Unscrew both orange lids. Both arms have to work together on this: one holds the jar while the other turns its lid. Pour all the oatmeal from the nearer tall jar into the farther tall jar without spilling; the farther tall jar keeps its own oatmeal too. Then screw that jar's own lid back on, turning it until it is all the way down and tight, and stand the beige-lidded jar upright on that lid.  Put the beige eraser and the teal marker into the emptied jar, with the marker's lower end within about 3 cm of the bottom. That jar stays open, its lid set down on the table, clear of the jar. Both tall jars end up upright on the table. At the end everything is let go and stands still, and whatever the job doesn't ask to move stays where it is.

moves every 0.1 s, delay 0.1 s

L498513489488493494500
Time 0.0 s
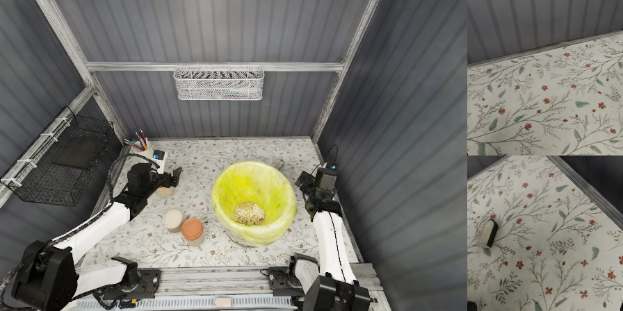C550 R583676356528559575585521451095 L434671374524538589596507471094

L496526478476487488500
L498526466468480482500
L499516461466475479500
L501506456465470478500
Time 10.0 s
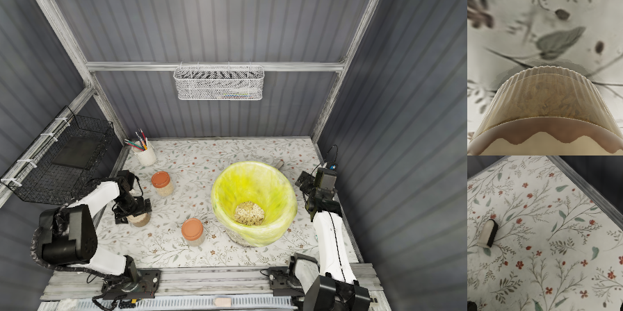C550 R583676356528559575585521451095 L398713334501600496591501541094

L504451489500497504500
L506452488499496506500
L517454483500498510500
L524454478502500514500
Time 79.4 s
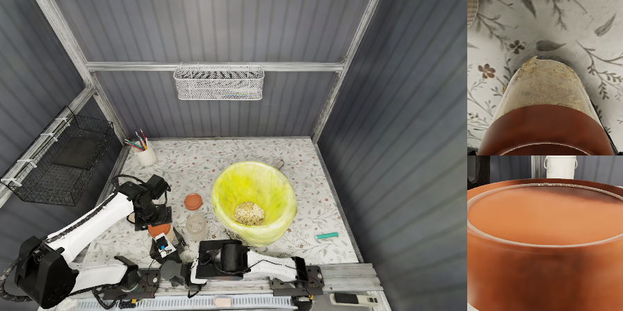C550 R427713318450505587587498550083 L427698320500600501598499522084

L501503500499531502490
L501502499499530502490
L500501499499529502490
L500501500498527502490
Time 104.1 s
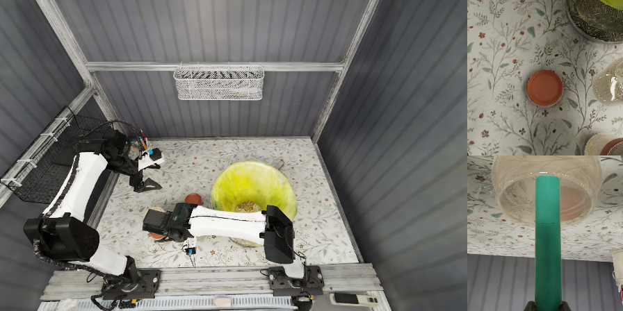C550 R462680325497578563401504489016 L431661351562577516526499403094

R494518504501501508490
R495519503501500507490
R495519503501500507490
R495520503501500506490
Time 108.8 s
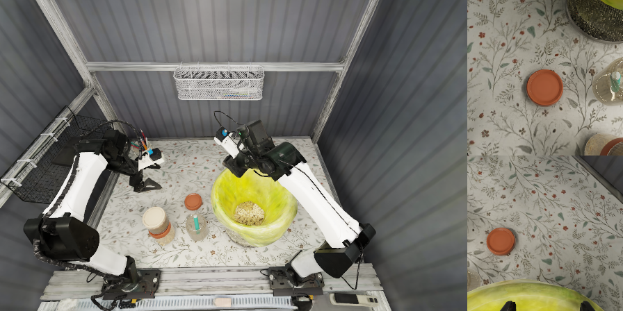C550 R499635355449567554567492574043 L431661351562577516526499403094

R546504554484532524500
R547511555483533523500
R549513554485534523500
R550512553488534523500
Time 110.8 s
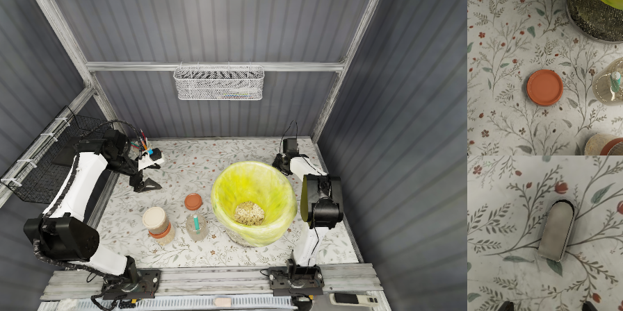C550 R560702398501582557588527460046 L431661351562577516526499403094

R502493508505501499500
R501494508505501499500
R501494507505501500500
R500496504503501500500
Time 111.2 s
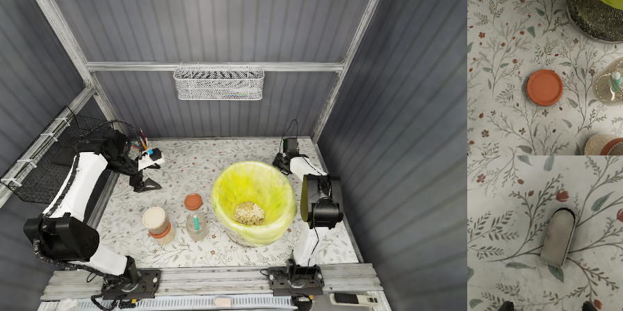C550 R561701400502580560588527461046 L431661351562577516526499403094

R500498502
hold
hold
hold
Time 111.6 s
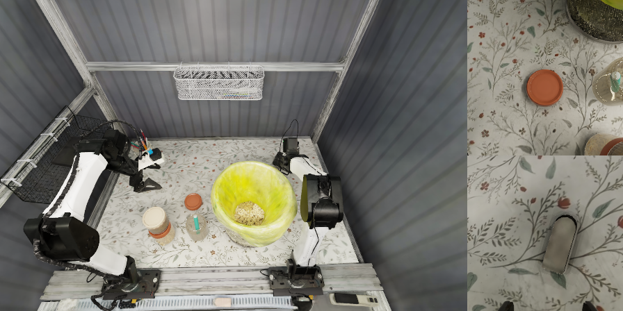C550 R561700401502579561587528460046 L431661351562577516526499403094

R501504506502496497508
R503509513504493494508
R504516517504491493509
R505523518503490492505
R506525517502490492508
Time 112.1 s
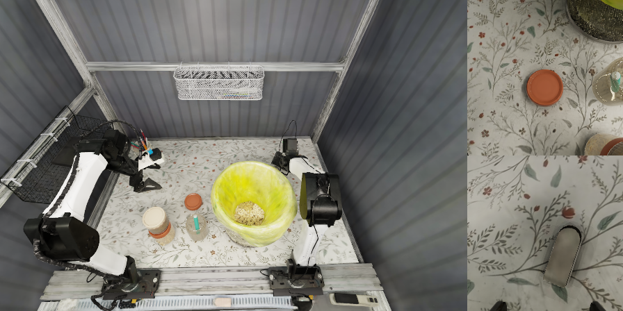C550 R561703404503577564590526465056 L431661351562577516526499403094

R506524517502490492506
R504520514502491494506
R503516513503493495500
R502512511503494497500
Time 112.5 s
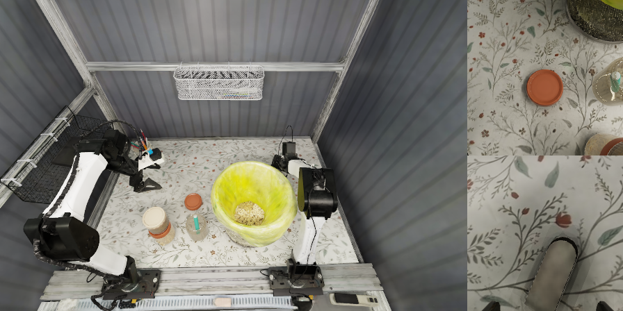C550 R563712407504577564594520471064 L431661351562577516526499403094

R500511510503496498500
R500513507501496499500
R499515505501497499500
R499517503500497500500
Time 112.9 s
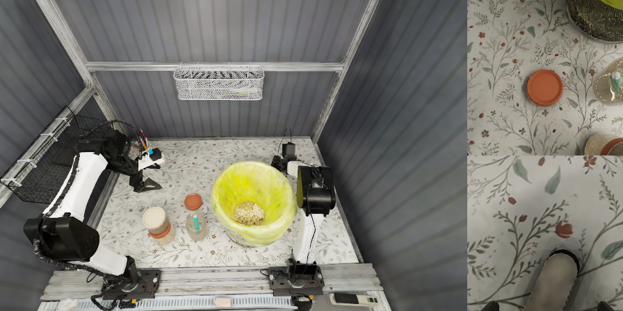C550 R564715410504575565595518473065 L431661351562577516526499403094

R499518502
R499514501
R499509501
R499504501
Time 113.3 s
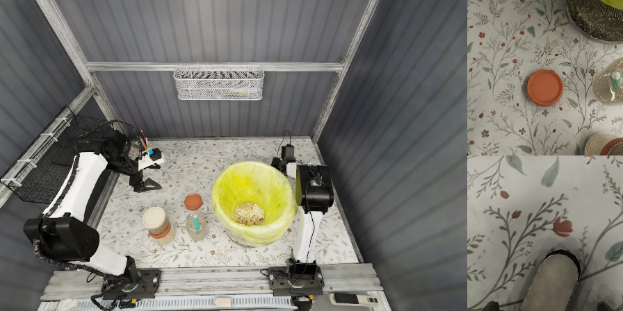C550 R564719410504576565595518473065 L431661351562577516526499403094

R499503501
R499504500
R499504500499497500500
R499504500
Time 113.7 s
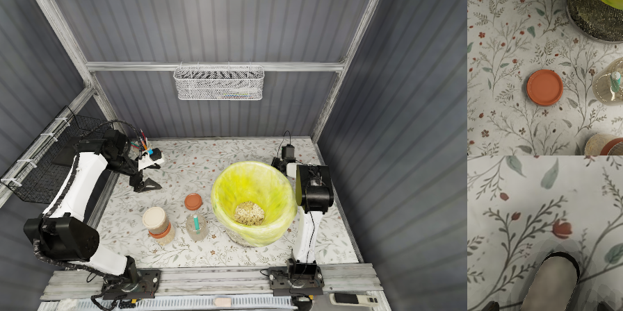C550 R565719410504575566595518474065 L431661351562577516526499403094

R498504500
R498501500
hold
hold
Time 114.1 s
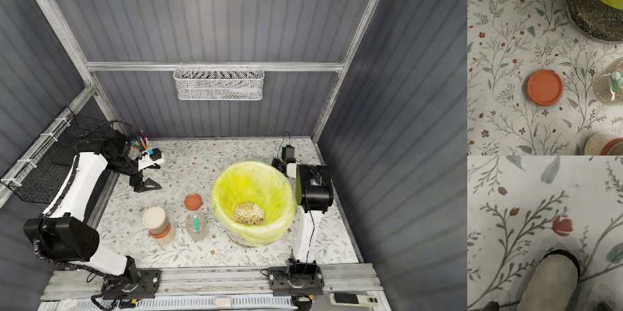C550 R564720410503576565595518475065 L431661351562577516526499403094

hold
hold
hold
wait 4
R500498501
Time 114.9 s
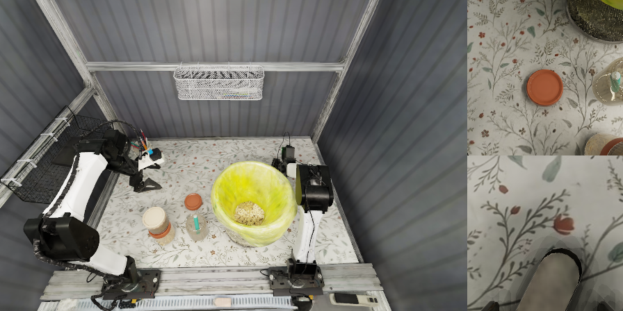C550 R564720410503576565595518475065 L431661351562577516526499403094

R500498501
R500498501
R500498501
R500498501
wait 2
R502499500500501500487
R504499500500501500487
R505500499500500500479
R507501499500500500486
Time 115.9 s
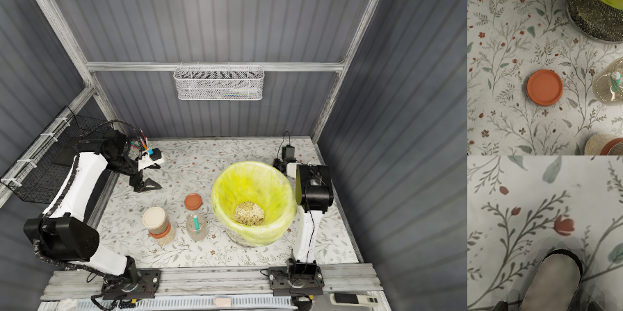C550 R564720410503576565595518475050 L431661351562577516526499403094

R507502498500500500481
R506502498500500500488
R503502498500500500475
R502502498500499500480
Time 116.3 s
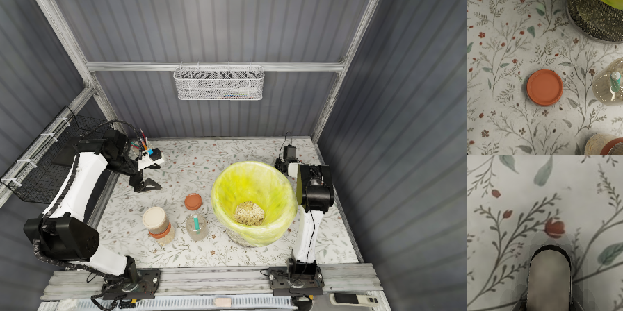C550 R566720410503576565595518474028 L431661351562577516526499403094

R502503498500500499483
R501503498500500499484
R501502498500500499485
R501502498500499500485
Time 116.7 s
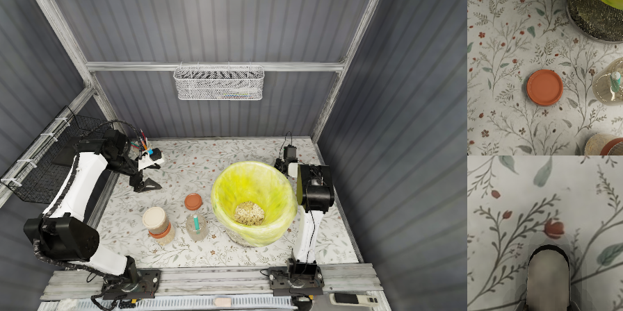C550 R566720410503576565595518475025 L431661351562577516526499403094

R501502498
R501503498
R500502498
R501502498
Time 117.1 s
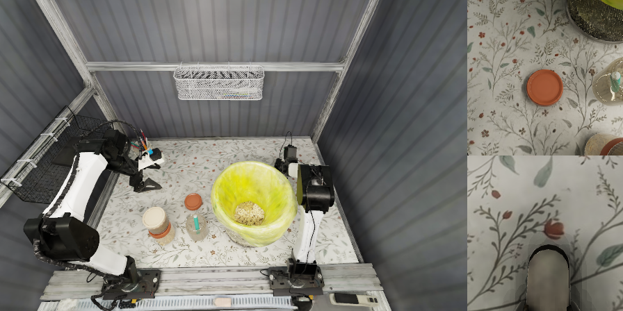C550 R566720410503576565595518475025 L431661351562577516526499403094

R500502498
R500502498
R500502498
R500502498
R500502498499500500514
R500502498499500500511
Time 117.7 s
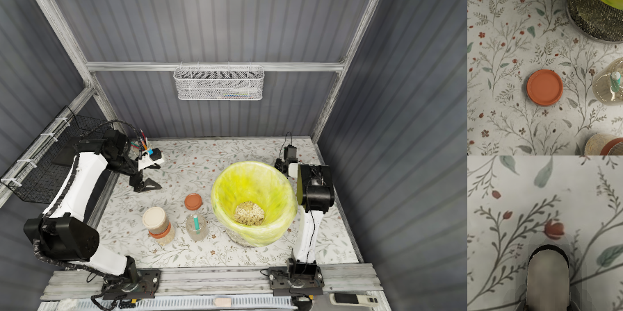C550 R566720410503575566595518475026 L431661351562577516526499403094

R500502498499500500509
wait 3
R499499497
R498498495
R498499492
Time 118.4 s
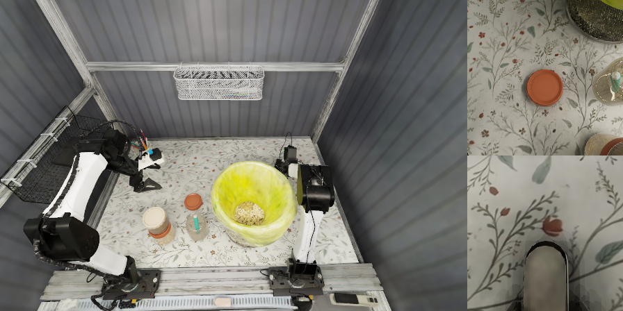C550 R566721410503576565595518475036 L431661351562577516526499403094

R497497491
R497497491
R497498493
R498497496
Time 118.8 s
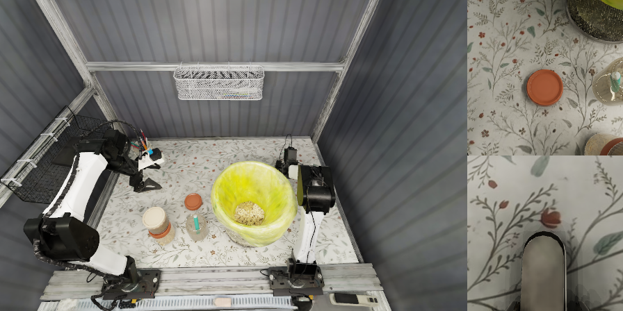C550 R566721408503575566595518475036 L431661351562577516526499403094

R498498496
R499497496
R498497496
R499498497
R499498498
R500497499
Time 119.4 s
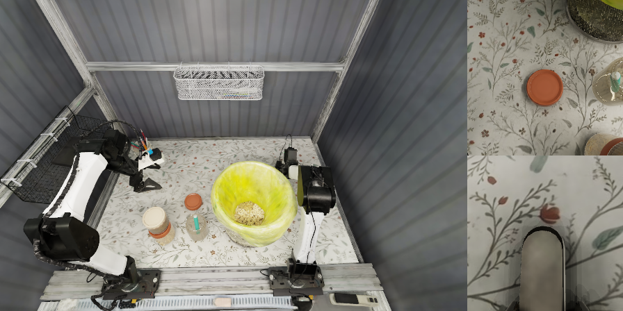C550 R566721407503576565595518475036 L431661351562577516526499403094

R500498500
R500498501
R500497502
R500498502
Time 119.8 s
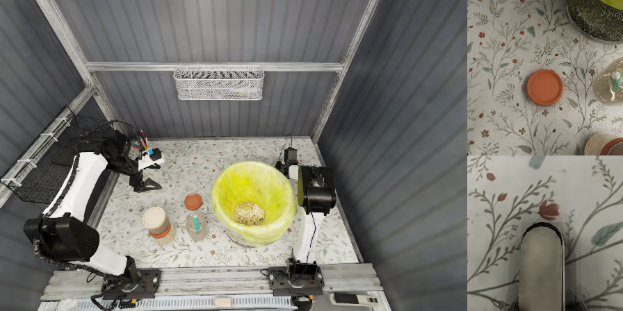C550 R566721407503577564595518475036 L431661351562577516526499403094

R500497502
R500498502
R500498502
R500498502
R500498502
R500498502
R500498502
R500498502
R500498502
R500498502
R500498502
R500498502
R500498502501500500474
R500498501501500500474
R500498501501500500483
R501498501501500500484
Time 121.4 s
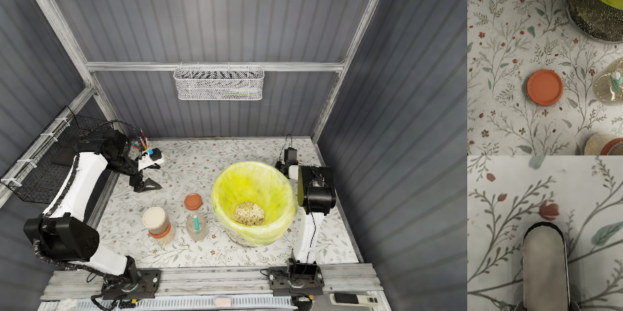C550 R566721407503576564595518475026 L431661351562577516526499403094

R500498501500500500484
R500499501500500500485
R498493496498500501490
R496486491496499502490
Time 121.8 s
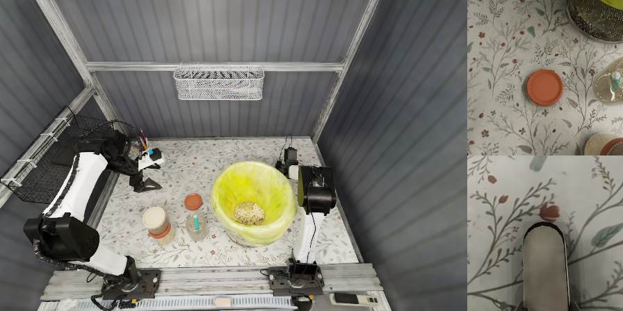C550 R566720407503576565595518475026 L431661351562577516526499403094

R490472485495497506490
R484462482495494509490
R479448482496490516490
R475440482497488520490
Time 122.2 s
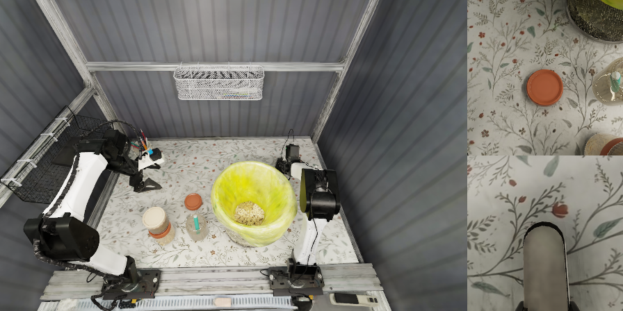C550 R564710404497577564595522478026 L431661351562577516526499403094

R472433481498486523490
R471431478498485523490
R468432476498484519490
R465434474498484516490
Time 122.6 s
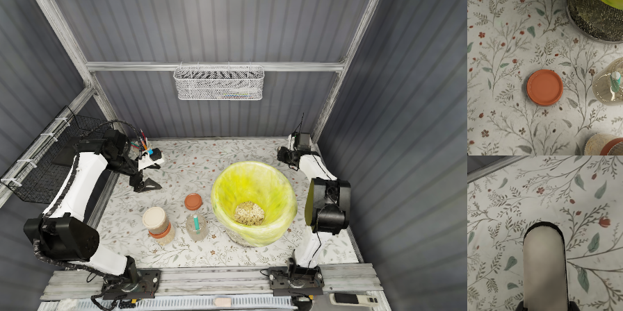C550 R558685401476570567591540490026 L431661351562577516526499403094

R461438474499485508490
R458441474500485501490
R450444474503484492490
R444447474505482484490
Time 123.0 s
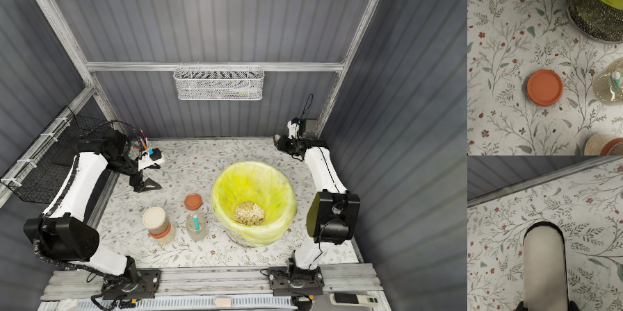C550 R548660397463564568588546504026 L431661351562577516526499403094

R442454471509480476490
R444459470513479469490
R446468465516476464490
R447473464519473460490
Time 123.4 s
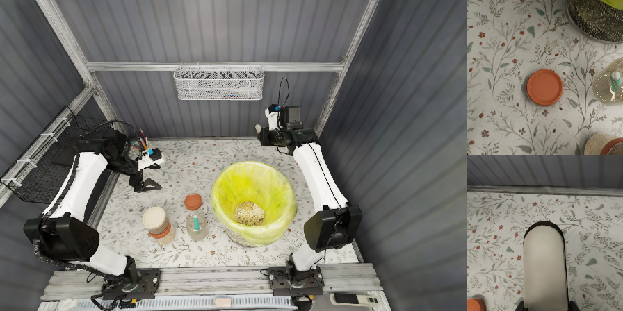C550 R525641388459561568591526531026 L431661351562577516526499403094

R453480464521472458490
R457484466523471457490
R463490468525472457490
R465491470526472456490
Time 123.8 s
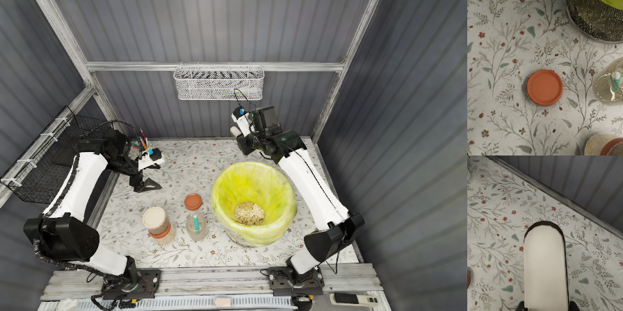C550 R503631373458559569574478563026 L431661351562577516526499403094

R466493471528474456490
R466496473529475456490
R466498475530478455490
R466500476532480455490
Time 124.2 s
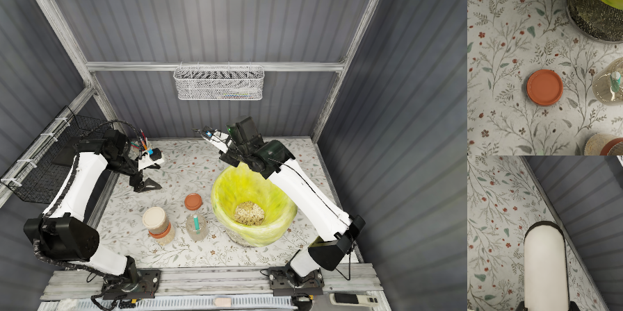C550 R491628362458555572542441569026 L431661351562577516526499403094

R465502475533482455490
R465504473534484455490
R466507469533485454490
R466510466532486453490
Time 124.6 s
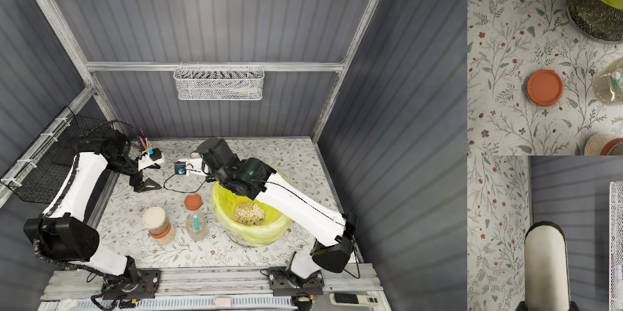C550 R478628350460548578496414551025 L431661351562577516526499403094

R467522463529485451490
R466536463525485447490
R469554466519484443490
R473564468514483441490
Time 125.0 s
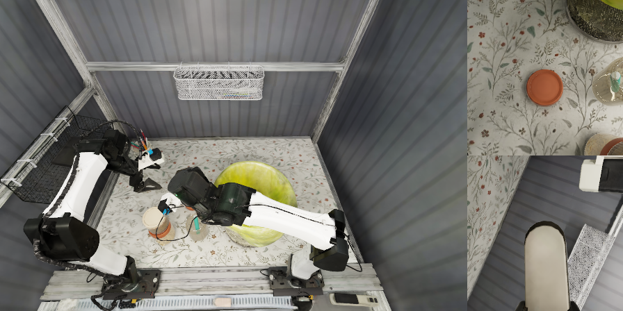C550 R466631334461542582452415521025 L431661351562577516526499403094

R485572475506482440490
R494573480500482441490
R503572487494485444490
R509574489488486447490
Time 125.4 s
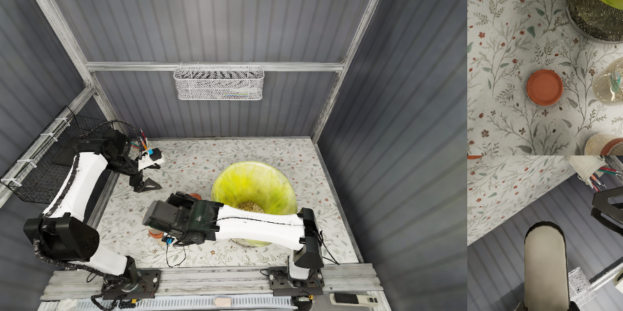C550 R458649326472556578414449505025 L431661351562577516526499403094

R513571493486489454490
R518567497485492460490
R520555501488495468490
R519544505491498475490
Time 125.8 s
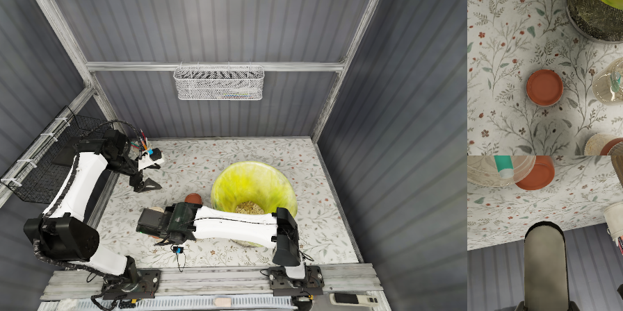C550 R459666324488572568401483500025 L431661351562577516526499403094

R515531503494498482490
R511523500496498485490
R509520498497498487490
R509520498498498487490
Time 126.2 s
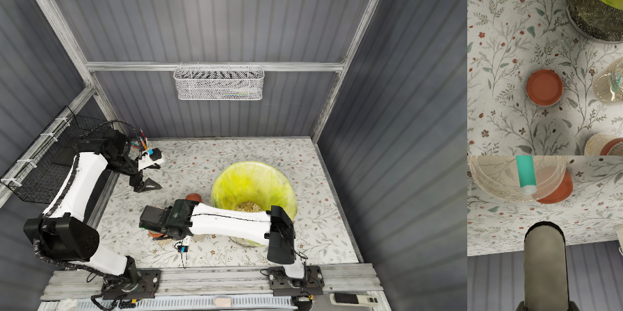C550 R461671326493576565400490500025 L431661351562577516526499403094

R508519499498498488490
R508519499498498488490
R508517499498498489490
R506511500499499492490
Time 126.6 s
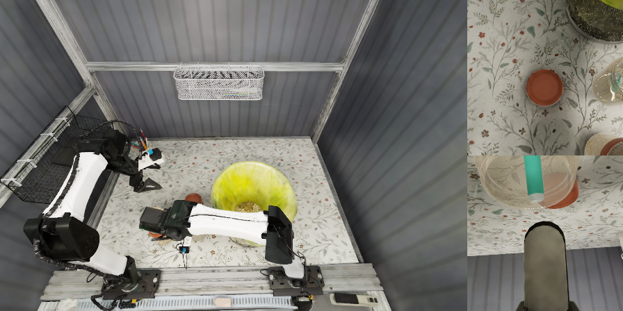C550 R461674325496577564400496499025 L431661351562577516526499403094

R505505500500499496490
R503501500
hold
hold
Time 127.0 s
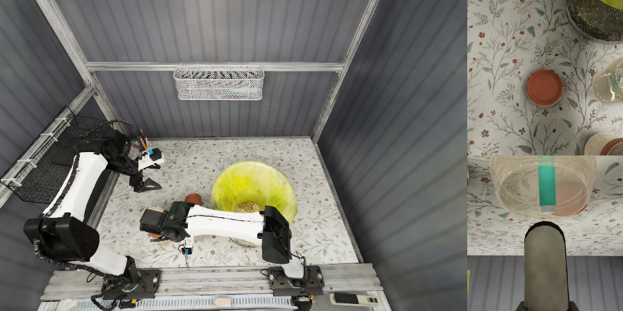C550 R463676325500577563400501498025 L431661351562577516526499403094

hold
R500498501
R500497501
R500497501
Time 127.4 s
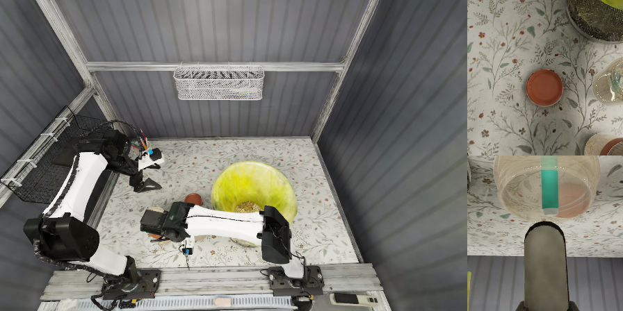C550 R463677325500577563400502498025 L431661351562577516526499403094

R500497501
R499496501
R499496501
R499496501
R499496501
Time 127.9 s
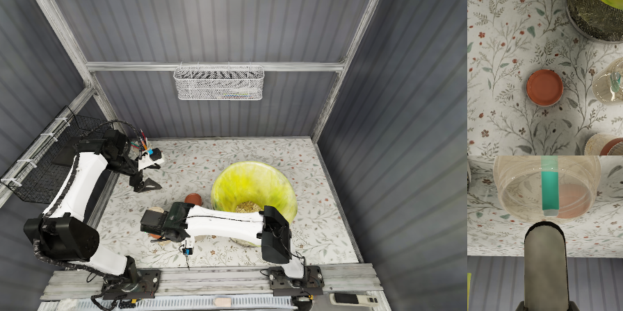C550 R463677325500577563400502498025 L431661351562577516526499403094

R500496501
R500496501
R500496500
R500497500
R500497500
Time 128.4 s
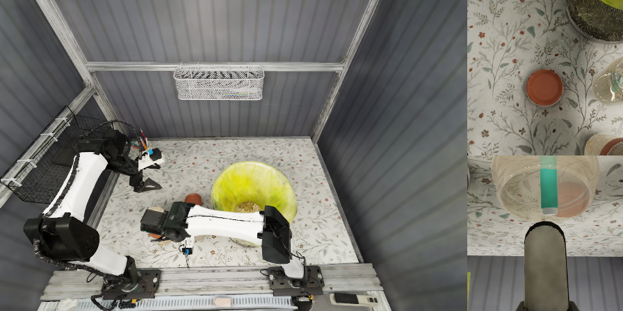C550 R463676325500577563400501498025 L431661351562577516526499403094

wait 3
R500502499499500500490
R500505499
R500507499498500500490
R500510499497499500490
R501513498496499499490
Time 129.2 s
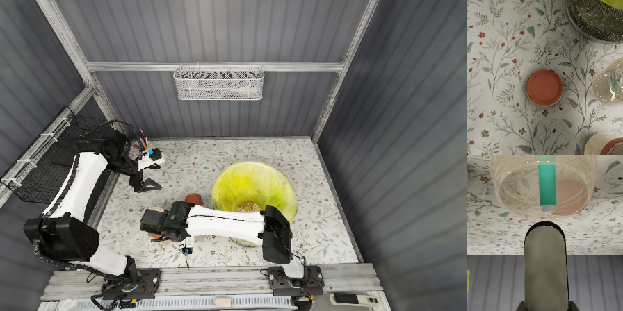C550 R463676325499577564400500498025 L431661351562577516526499403094

R501514497496499499490
R500515496495498499490
R499517495494498499490
R500516495494498499490
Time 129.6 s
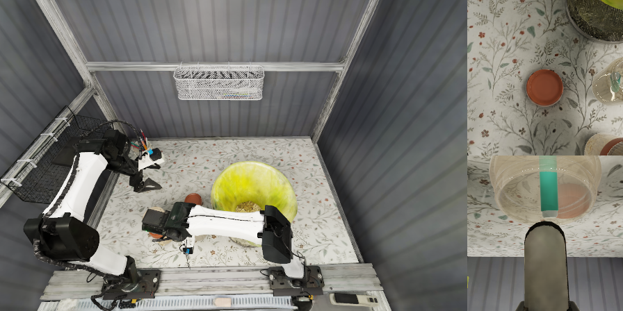C550 R463678326499578563400501498025 L431661351562577516526499403094

R499515495494498500490
R500517495494498500490
R500516495494498500490
R500515495494499500490
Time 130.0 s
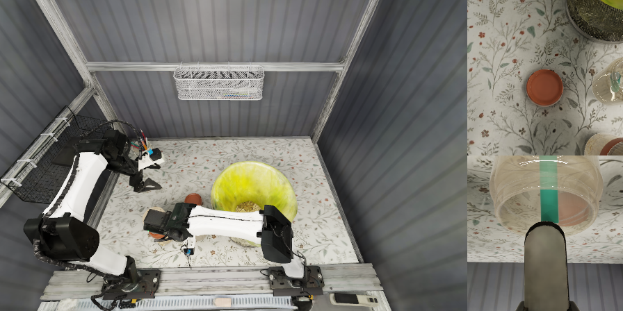C550 R463681325499579561400501497025 L431661351562577516526499403094

R499515495494499500490
R499515495494498500490
R500517494494498499490
R500517494494498499490
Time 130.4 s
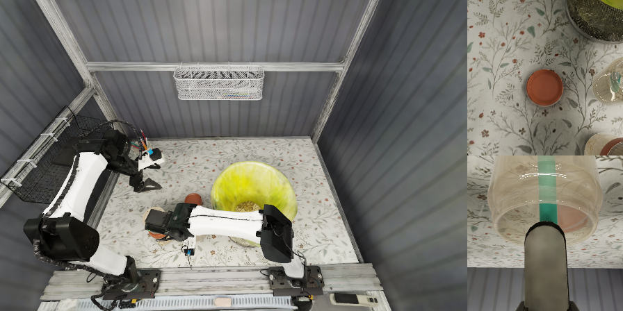C550 R463683325498580559400501496025 L431661351562577516526499403094

R499516495494498499490
R500516495494498499490
R500517495494498499490
R501518494494498499490
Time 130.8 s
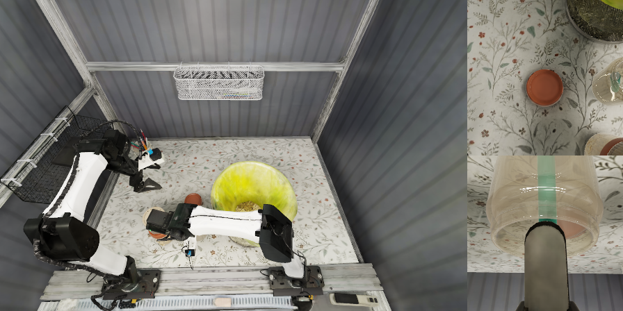C550 R463685325498582558400501495025 L431661351562577516526499403094

R500518494494498500490
R500517494494498500490
R499515495494499500490
R499514495494499500490
